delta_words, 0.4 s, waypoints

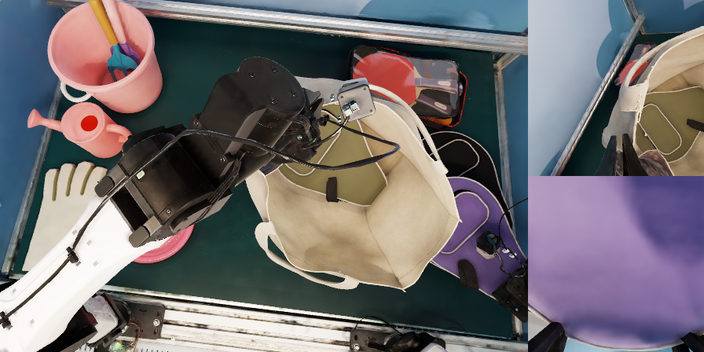R 515 709 -44, 19 98 -11, 75 -7 66, 89. L 69 413 212, 60 51 62, 38 51 -77, 7. Camera 803, 1 97 25, 100 -1 0

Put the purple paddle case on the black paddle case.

R right 27 down 2 away 101 cw 7 tipleft 1 close 41 L right 0 tipaway 0 close 7
